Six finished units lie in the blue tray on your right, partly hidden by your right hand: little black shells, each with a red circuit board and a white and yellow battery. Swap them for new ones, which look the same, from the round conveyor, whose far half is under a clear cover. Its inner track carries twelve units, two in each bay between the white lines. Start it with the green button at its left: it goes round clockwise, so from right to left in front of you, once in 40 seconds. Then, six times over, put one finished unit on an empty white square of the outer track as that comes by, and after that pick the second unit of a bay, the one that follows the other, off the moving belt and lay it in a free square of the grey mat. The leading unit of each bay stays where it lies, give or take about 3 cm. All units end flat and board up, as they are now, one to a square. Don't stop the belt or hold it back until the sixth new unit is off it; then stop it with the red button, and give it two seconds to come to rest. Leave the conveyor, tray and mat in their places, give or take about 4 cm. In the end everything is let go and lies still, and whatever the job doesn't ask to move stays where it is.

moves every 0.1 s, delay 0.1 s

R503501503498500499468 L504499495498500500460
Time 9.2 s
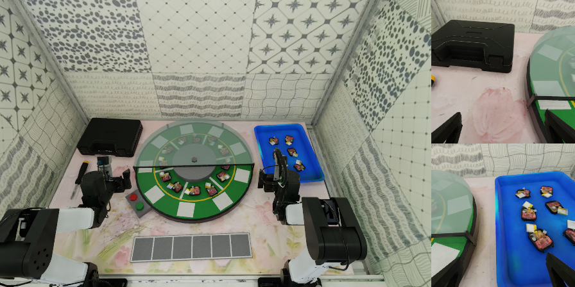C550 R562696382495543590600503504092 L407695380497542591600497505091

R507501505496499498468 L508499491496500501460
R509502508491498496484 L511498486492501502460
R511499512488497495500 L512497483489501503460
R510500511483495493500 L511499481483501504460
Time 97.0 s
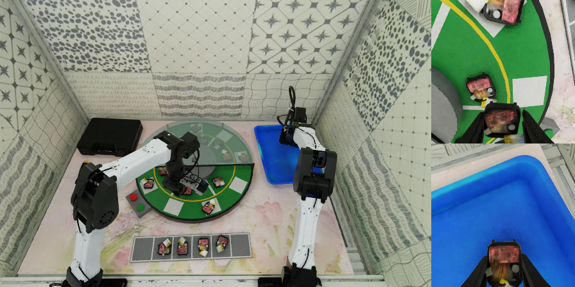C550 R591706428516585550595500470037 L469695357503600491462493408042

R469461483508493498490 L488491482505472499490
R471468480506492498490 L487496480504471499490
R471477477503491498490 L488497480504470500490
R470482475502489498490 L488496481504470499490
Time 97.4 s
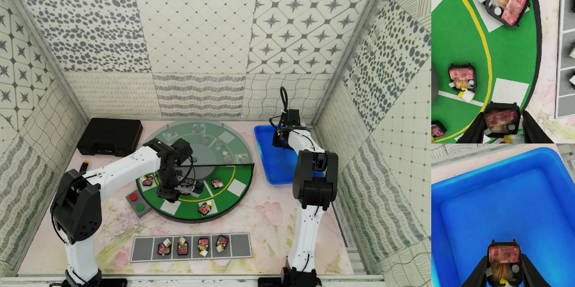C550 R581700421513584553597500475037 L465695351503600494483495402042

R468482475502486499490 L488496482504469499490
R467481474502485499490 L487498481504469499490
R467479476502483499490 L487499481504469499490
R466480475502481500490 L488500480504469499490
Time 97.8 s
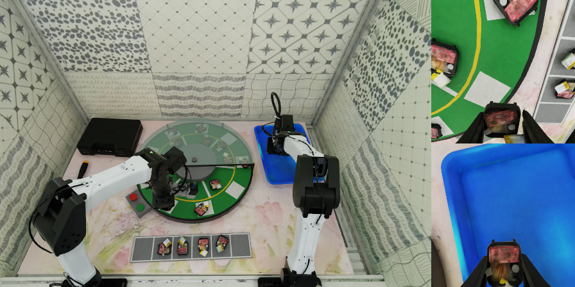C550 R572700412508586551599499486037 L460696344503600496511496401042

R465482474501479500490 L488500481504469499490
R465485472501478500490 L488501481504469499490
R464487470501476500490 L487502482504469499490
R464488468500475501490 L486502481504469499490
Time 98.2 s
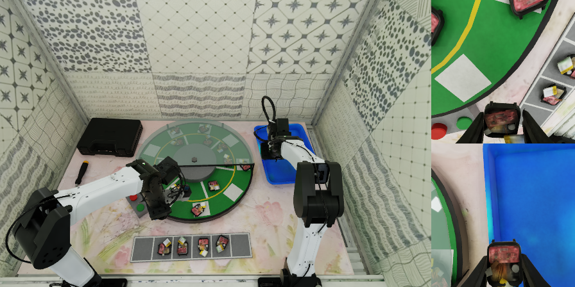C550 R561697404497587550600500506037 L455698336502600498542497409042

R464489468501474502490 L486503481505469499490
R463489468502474502490 L487503481505469498490
R463491466502474502490 L487504482505469498490
R462491467503473502490 L486505483504469498490
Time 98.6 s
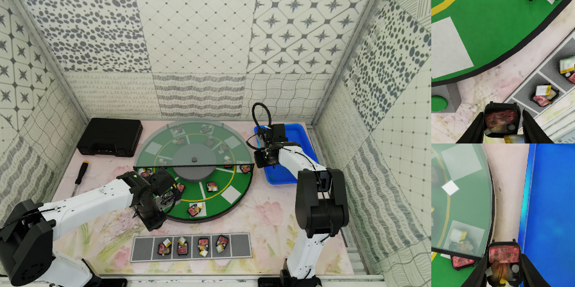C550 R551697395485587546596502528037 L451700329503600500565498424042

R462491468504474503490 L486505483504469499490
R463491467505475503490 L486505482504469499490
R463492467506477504490 L486506482505469499490
R462492469507478504490 L485506482505469498490
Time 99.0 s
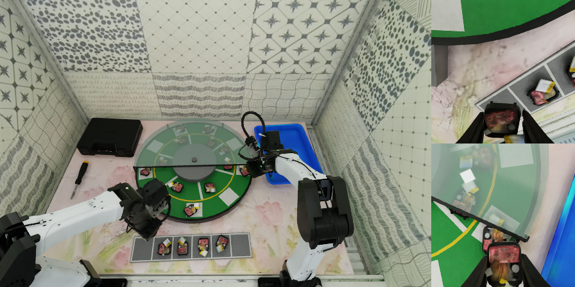C550 R542697387474587542588504547037 L447702323502600501582499443042

R463493470507480504490 L485509483504472499490
R463493471507481504490 L485511484504475499490
R464494471507483504490 L488516488504482499490
R464494471508485504490 L491519492504487499490
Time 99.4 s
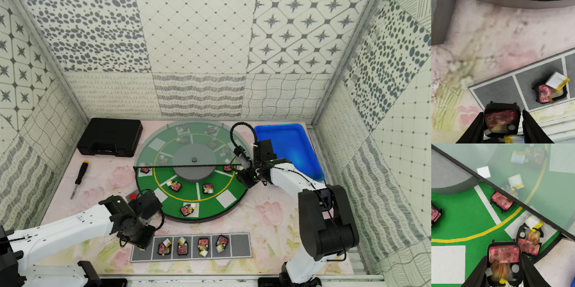C550 R530698376463585538577505564037 L442705315502600503595499467042

R465494471508487504490 L495518498504491499490
R466494471507488504490 L498516502504494499490
R467494473507491505490 L500513504504496499490
R468495473506493504490 L500511504504498500490
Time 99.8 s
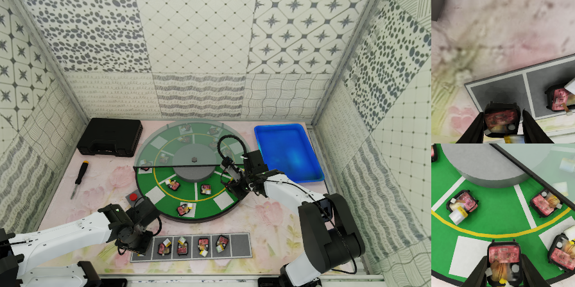C550 R518699366456583535567504574037 L441711313502600504597499475042

R469497474505495504490 L499509503503499500490
R471498476505497503490 L498507502503499500490
R480504484505499503490 L497506501503499501515
R487509489505501502490 L496505501502499501515
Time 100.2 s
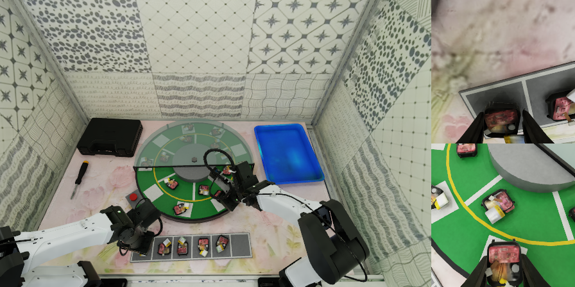C550 R509700358452581533561504579037 L441713314503600505597498476042

R494510497504503502490 L497497502502499501513
R495510500504504502490 L498489503
R494509500503505501490 L501479505
R493510498503506501490 L505470508
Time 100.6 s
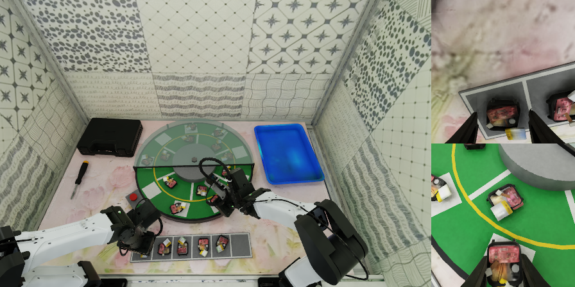C550 R505704355451580535561503579037 L441712314503600505597498476056

R492509497502506501490 L511471513503501500500
R493508498502507501490 L513476515502502501500
R493507499502508500515 L516484517501505502500
R493505498502508500515 L518488518500507502500
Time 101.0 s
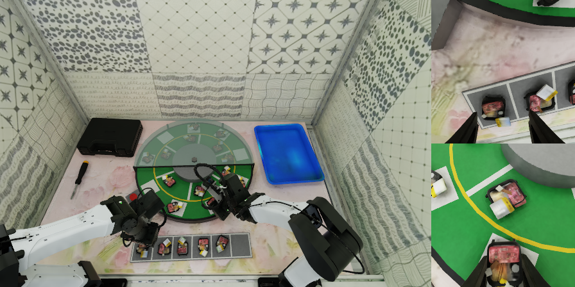C550 R502706353453580538565502576037 L447704319505600507597497475056

R493497500501508500512 L520489520501510501515
R493489502501509500500 L522488521502511500515
R494478504500509500500 L523488521502513499508
R493468504500509500500 L523489520502515498500
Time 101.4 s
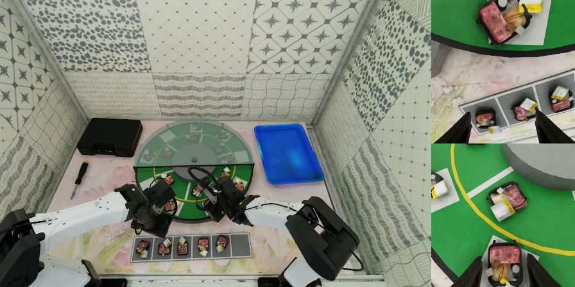C550 R498706353455579541569502572050 L454701326505600507595497468071

R506469504498509499500 L524490520502517498500
R519473503496509499500 L525491520502519498500
R535482503492510497500 L526493522502521497500
R544488504489511496500 L526494522503522497500
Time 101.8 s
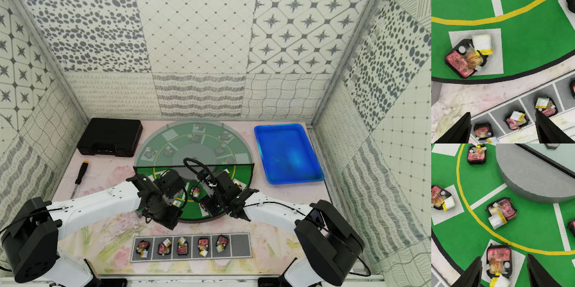C550 R497698354457579543573503568050 L461699332508599507590496456071

R548491504485512496540 L526495522504524496500
R547492501483512496540 L526495523504525496500
R546493499481513496521 L527495525505525495500
R546495497479514496500 L529494526506525495500
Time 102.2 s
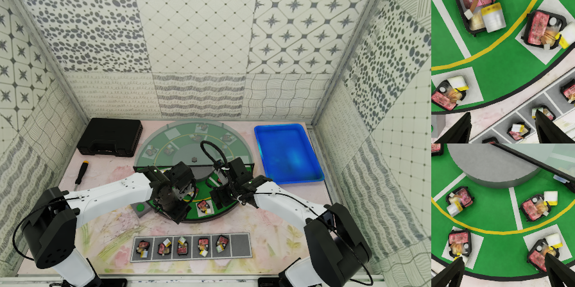C550 R513694359468587538584507554090 L470699339511599506576495435071

R546498495478515495500 L529494526506524495500
R546503493476515494500 L530494526506523495500
R546506491476516493500 L530494526505520495500
R547505491477516492500 L529495526505519495500
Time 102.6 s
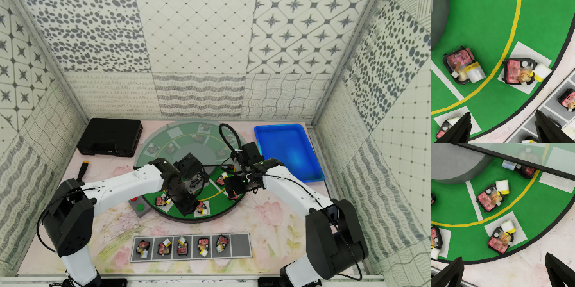C550 R527692363477593527592511537090 L478698346516598507560496420071

R547505491478517492500 L529495525505517496500
R548504492479517491500 L528495524504515496500
R549504493481516490500 L527495523503513497500
R549504493482515490500 L526496522503512498500
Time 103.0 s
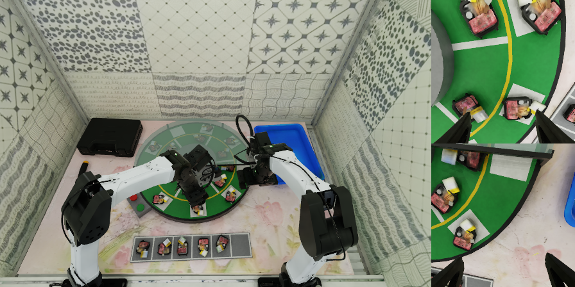C550 R541693365487598513598511517090 L488698355521597508547498412071

R535503490487510492500 L516497514502508499500
R532503490489507493500 L515498512501506499500
R529503490491505494500 L513498510500505499500
R530502494492505495500 L517498513500505499500
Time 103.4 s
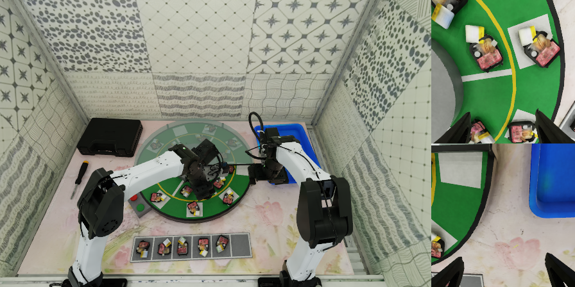C550 R551694366494600505600506505090 L493697360522597509540499409071

R525502494493503496500 L511499508500504499500
R520501493494500497500 L508499505
R517501493495499497500 L507499504
R517501493496499498500 L509498506
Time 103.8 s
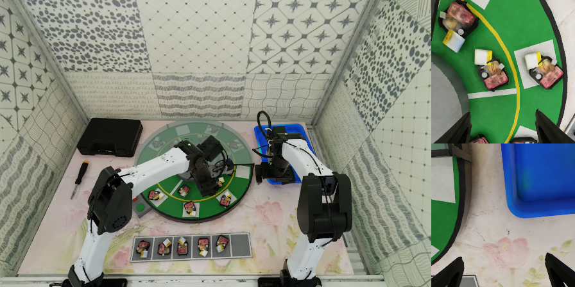C550 R558694367496600501600504499090 L498697363523597509538499407071

R516502493496499498500 L509498506
R515501494496498498500 L507499504
R513502494496498498500 L507499504
R513501494496498498500 L507499504
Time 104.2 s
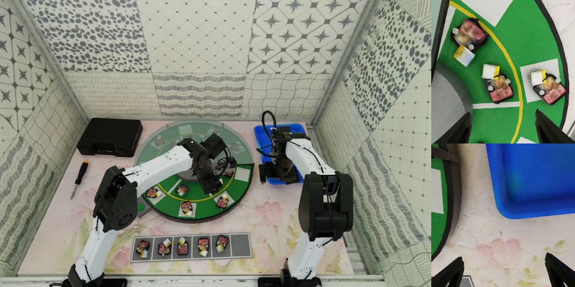C550 R562695367497600501600503498090 L500697366523597509537500407071

R513501494496499498500 L507499504
R511500494496499498500 L505499502
R508500493496499499500 L503499500
R506501492496498499500 L502499499
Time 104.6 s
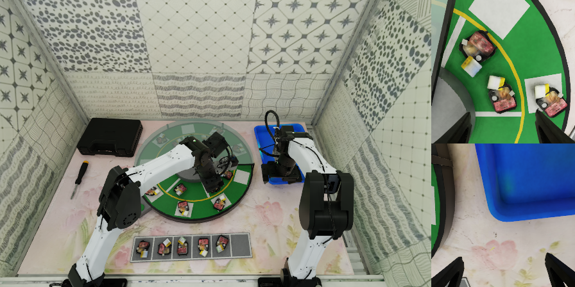C550 R564695368498600500600502498090 L501697367523597509537499407071

R505500491496498499500 L502499500
R504500491496498499500 L502499501
R504500491496499499500 L502499501
R504500493497499499500 L502499500
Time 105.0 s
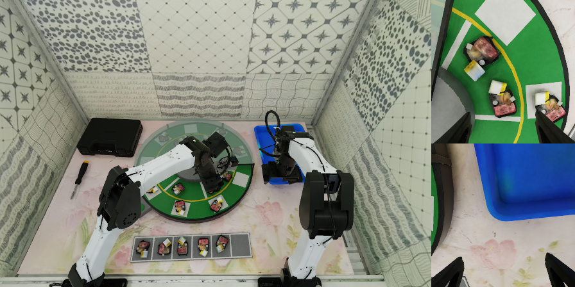C550 R565695367498600499600502499090 L501697367523597508537499407071

R503500495
R501500497
hold
hold
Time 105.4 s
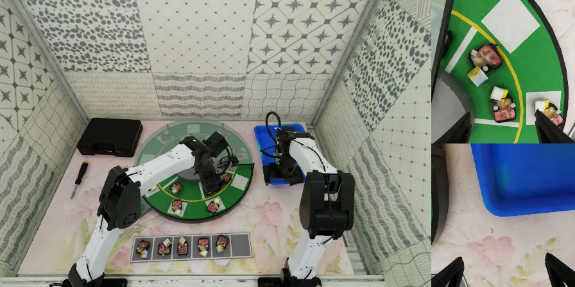C550 R565695366499600497600501500090 L502697367524597508537499407071

hold
hold
hold
hold
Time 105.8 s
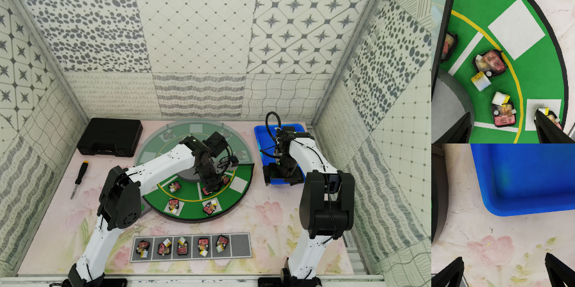C550 R565695366499600497600501500090 L502697367524597508536499407071

hold
hold
hold
hold
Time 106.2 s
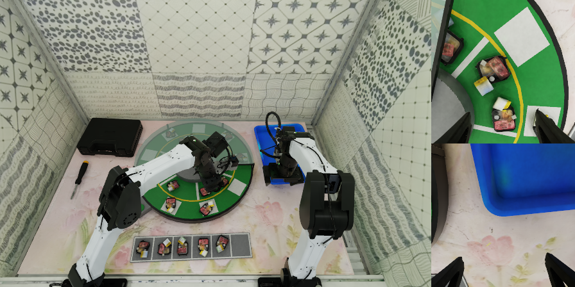C550 R565695366499600497600501500090 L502697367524597508536499407071

hold
hold
hold
hold
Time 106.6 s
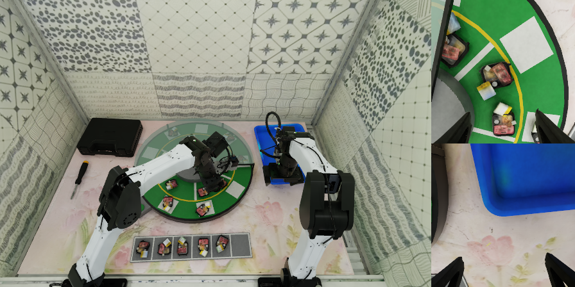C550 R565695366499600497600501500090 L502697367524597508536499407071

hold
hold
hold
hold
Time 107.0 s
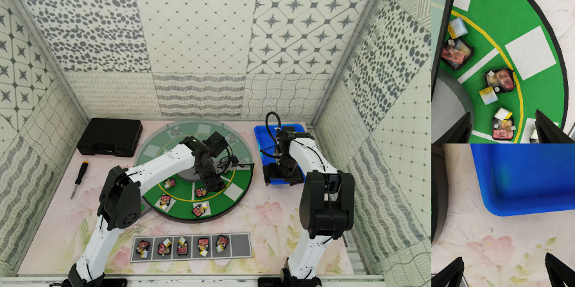C550 R565695366499600497600501500090 L502697367524597508536499407071

hold
hold
hold
L500506500
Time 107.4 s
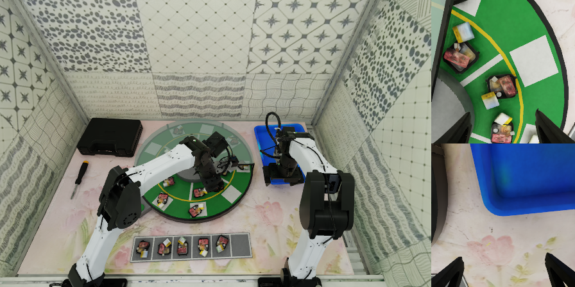C550 R565695366499600497600501500090 L502697367524597508536499407071

L499511499500501500500
L499516499
L497520497
L496518496499503501500
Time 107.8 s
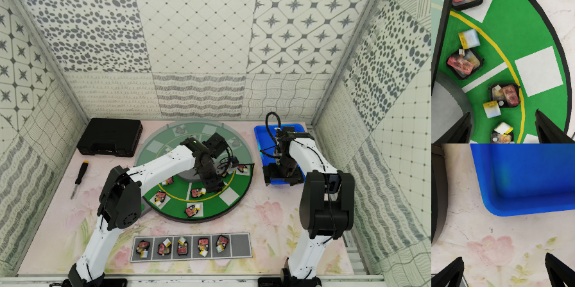C550 R565695366499600497600501500090 L502699367525597509536499407071

L495517496500504500500
L494516494500506500500
L492514495500506500500
L492508496500507499500
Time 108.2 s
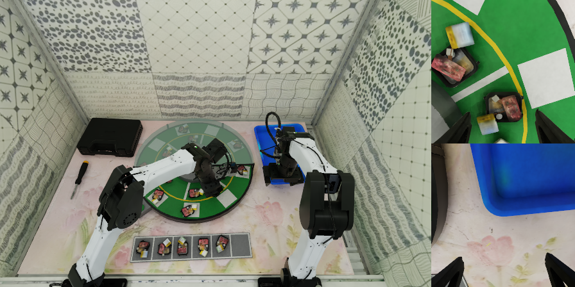C550 R565695366499600497600501500090 L501706365523597507533499405071

L492505497501507498500
L491505496501507498500
L489508494500508499500
L489512494499508500500
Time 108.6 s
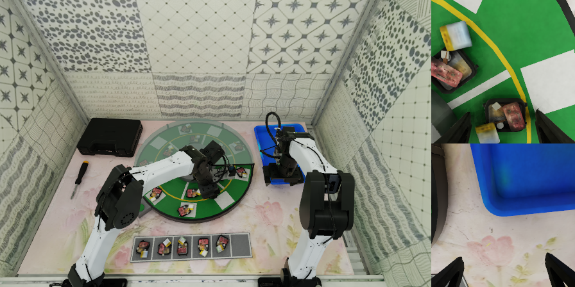C550 R565695366499600497600501500090 L500707365525597506527499404071

L488515493499508500500
L486511492499508501500
L485506491499508502500
L484506491499508503460
